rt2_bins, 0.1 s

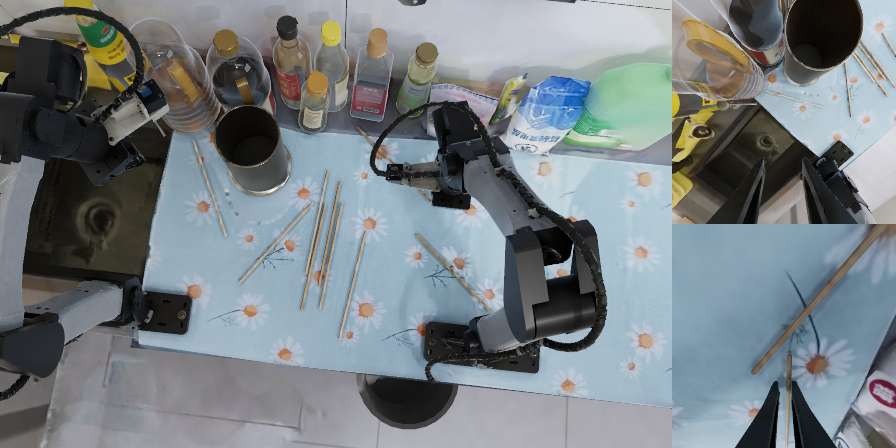R 282 -226 14, 10 -1 -99, 99 -2 10, 15. L 225 274 236, 21 -20 -96, -74 -67 -3, 39. Camera -8 -53 1021, 19 2 -98, 11 -99 0

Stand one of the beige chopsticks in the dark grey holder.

0 128 128 128 128 128 128 240 124 120 123 131 129 109 178
